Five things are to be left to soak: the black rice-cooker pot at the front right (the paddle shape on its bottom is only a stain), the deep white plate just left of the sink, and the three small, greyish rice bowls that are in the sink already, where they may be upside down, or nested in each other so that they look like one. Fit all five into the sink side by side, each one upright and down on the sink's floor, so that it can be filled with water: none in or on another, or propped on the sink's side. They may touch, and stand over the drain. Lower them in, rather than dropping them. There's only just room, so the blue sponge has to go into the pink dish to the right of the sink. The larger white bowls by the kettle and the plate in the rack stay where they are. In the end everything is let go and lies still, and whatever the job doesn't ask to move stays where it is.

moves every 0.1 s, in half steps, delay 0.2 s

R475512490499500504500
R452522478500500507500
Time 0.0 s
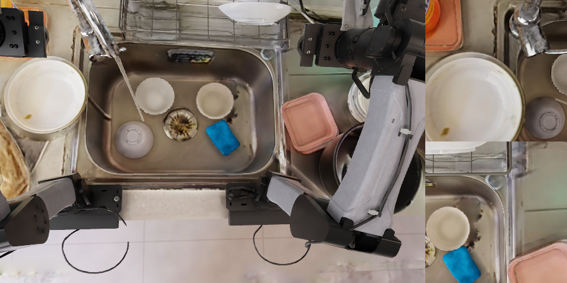C577 R568634324498588548600502501092 L432637319499590543600499504092

R432532469499500512500
R425524464501504513500
R438518470504508512500
R438522473501508513500
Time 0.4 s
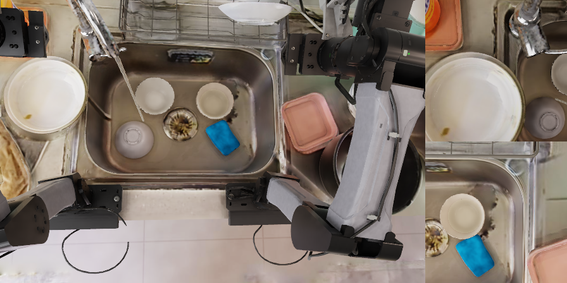C577 R560640320493590543600506504092 L432637319499590543600499504092

R438528473498510513500
R441524476498508513500
R446522476500510514500
R452518481501510513500
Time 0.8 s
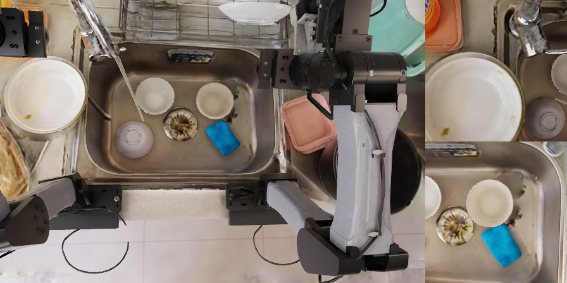C577 R548646315486591540599512505092 L432637319499590543600499504092

R458516483502510511500
R468508490501508508500
R476506493503508507500
R480504493503508507500
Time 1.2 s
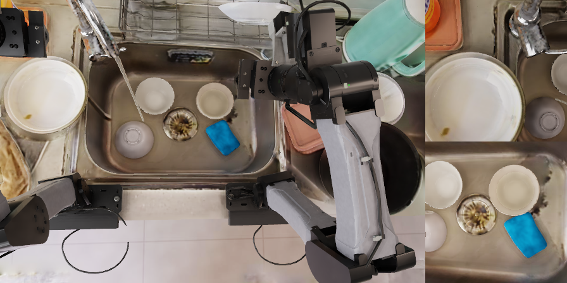C577 R540651311481591537598518504092 L432637319499590543600499504092

R481504492503506507500
R483500493504506505500
R485500494504504505500
R485500494502504504500
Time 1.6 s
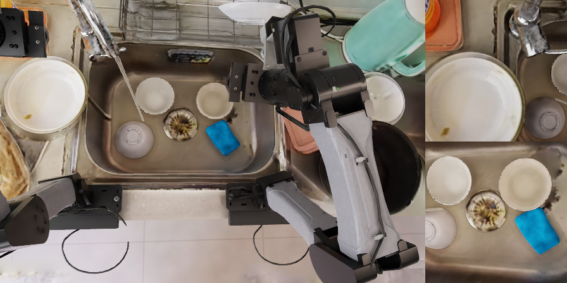C577 R536653310479591535598521503092 L432637319499590543600499504092

R487502494502504504500
R489500495503504502500
R495498497
R500494497506504502500
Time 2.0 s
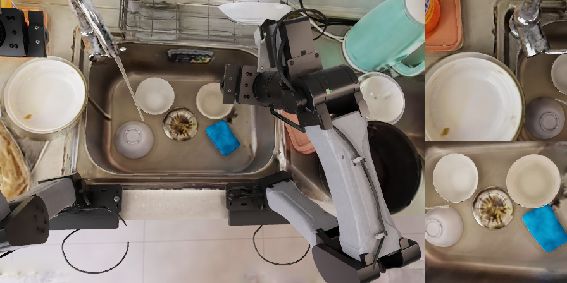C577 R533654309478591534597523502092 L432637319499590543600499504092

R501492498506504502500
R501492498504504501500
R501494498
R501494498
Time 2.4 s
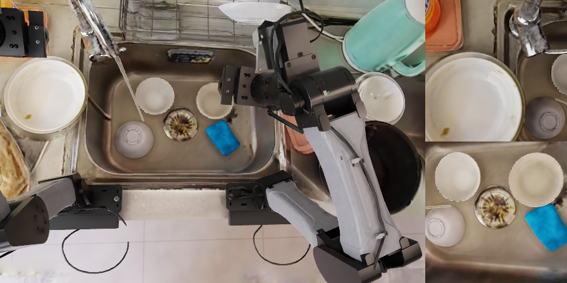C577 R533654308477591534597524502092 L432637319499590543600499504092

R501494498
R503494500
R503494500
R503494500
R501494498
R501494498
R500494500
R502496501
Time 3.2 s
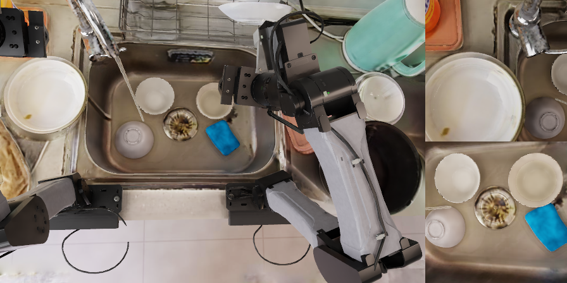C577 R533654308478591535597524501092 L432637319499590543600499504092

R502496501
R502496501
R500496500
R500496500
R502496501
R502496501
R502496501
R500496500
R499526502504490501500
R498556503506482502500
R498552503504482501500
R493552510506478502500
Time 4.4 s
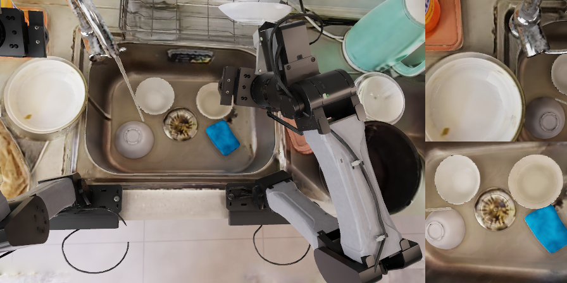C577 R533656308478591535597523502092 L432637319499590543600499504092

R487554518509476504500
R488576514506472502500
R489550512505478503500
R487546515507478505500
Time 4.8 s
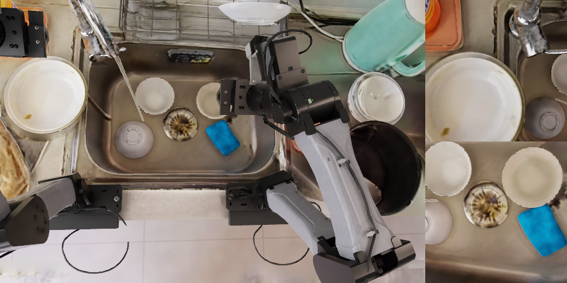C577 R534668308477592532597521509092 L432637319499590543600499504092

R487554518507478505500
R489578512502476501500
R490566510500480500500
R490564515502480497500
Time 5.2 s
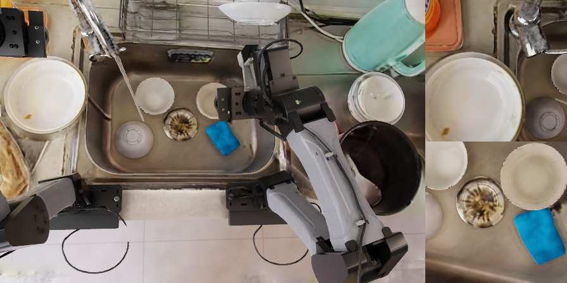C577 R533679308476592531596520517092 L432637319499590543600499504092

R494568515505480496500
R498584513505480493500
R499568512503484495500
R500566514506482492500
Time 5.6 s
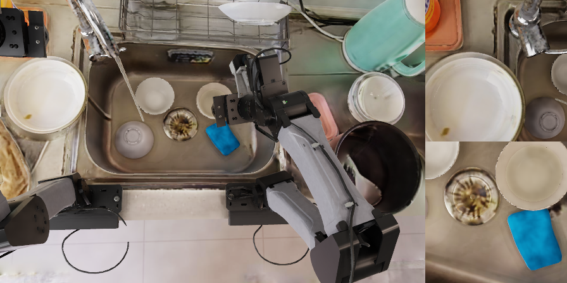C577 R533691308476593527595517524092 L432637319499590543600499504092

R501568516507482490500
R506586509506480487500
R507564507504484491500
R507560510504482491500
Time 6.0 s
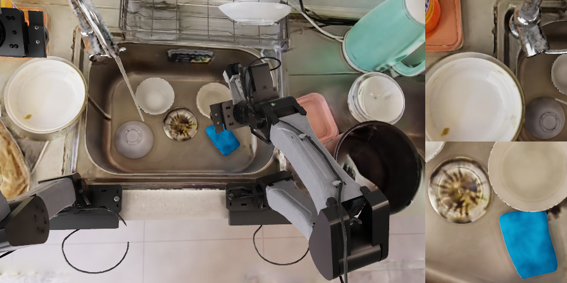C577 R534703308478594525594514531092 L432637319499590543600499504092

R507562515507480490500
R512584504502478487500
R510564500500482490500
R509560504501480491500
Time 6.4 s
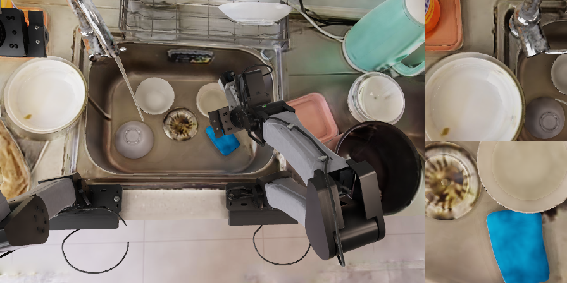C577 R535714307481595523592509538092 L432637319499590543600499504092

R509564504504478491500
R516586492498476489500
R516564492499482492500
R513558499503482492500
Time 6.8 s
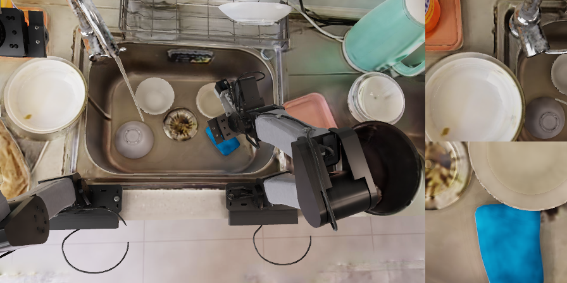C577 R536725305484597519589506546092 L432637319499590543600499504092

R510558503505480493500
R514566490499480492500
R514564488497480493500
R508550499502482494500
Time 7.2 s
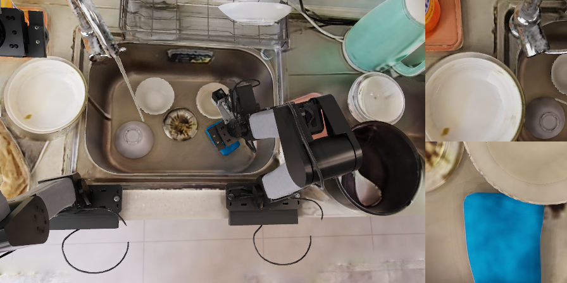C577 R538735303486598516585503553092 L432637319499590543600499504092

R506544502502486497500
R506536499502488497500
R502530501501490498500
R502526501501494498500
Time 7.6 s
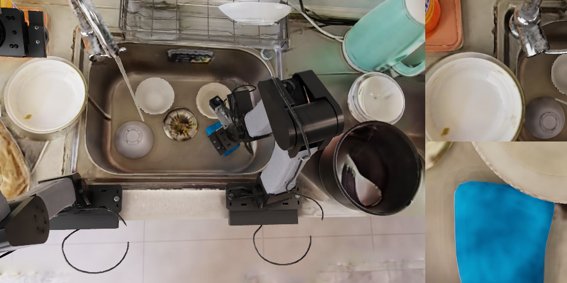C577 R539743302488598515581501559092 L432637319499590543600499504092

R500526500
R499524502
R500524503
R498522506
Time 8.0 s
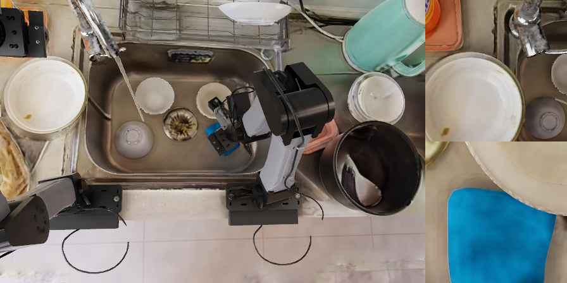C577 R539747303488598516580500560092 L432637319499590543600499504092

R499518504
R500514500
R501510496
R502510494
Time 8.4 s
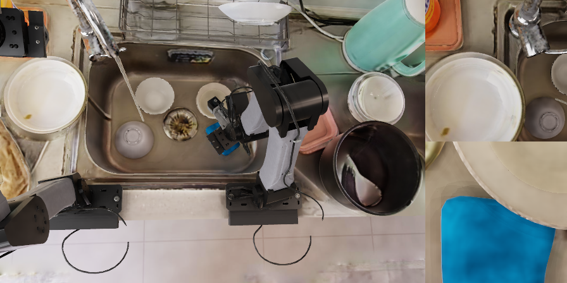C577 R539749304488598517580500560092 L432637319499590543600499504092

R501510491
R501510491
R503510490
R503510490496498499500
R503510490496498499500
R503512490494498498500
R503512485492498497500
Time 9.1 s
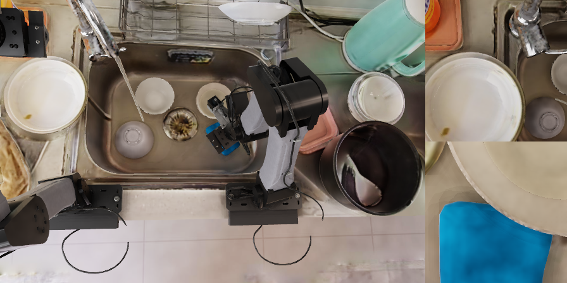C577 R538748305487598518580499560092 L432637319499590543600499504092

R503512485492498497500
R503510485494496498500
R503510485493496500500
R503510485493496500500
R503512485491498499500
R503512485492498497500
R503512485492498497500
R504528473490508497500
R503544461485518497500
R505550459487530498500
R503546468491540499500
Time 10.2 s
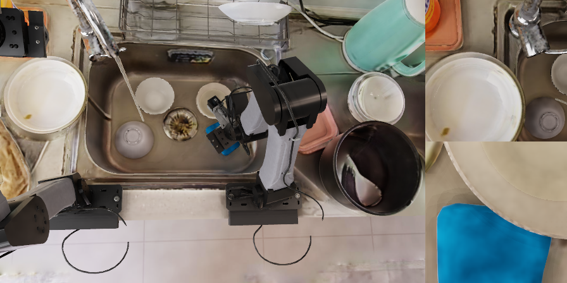C577 R539750304488598518581499559092 L432637319499590543600499504092

R502532484497542498500
R500522493500542497500
R501528498500532497500
R503538500498524499500
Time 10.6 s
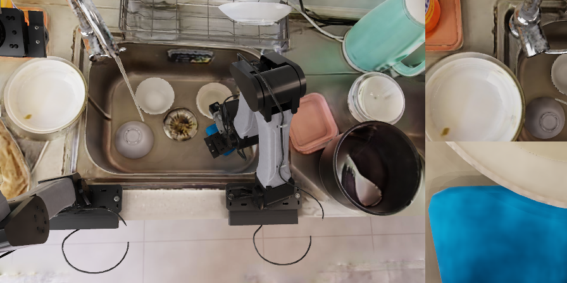C577 R538756301492598515589500546092 L432637319499590543600499504092

R506542499497516498500
R503536500497510498500
R501530498497506500500
R502530494
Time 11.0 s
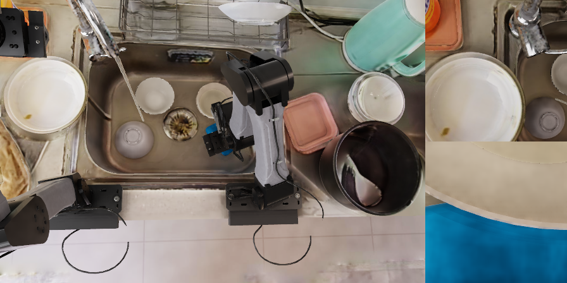C577 R538760302494598517593499536092 L432637319499590543600499504092

R503526490
R504520488494502498460
R504514488494502498460
R505512486494502498460
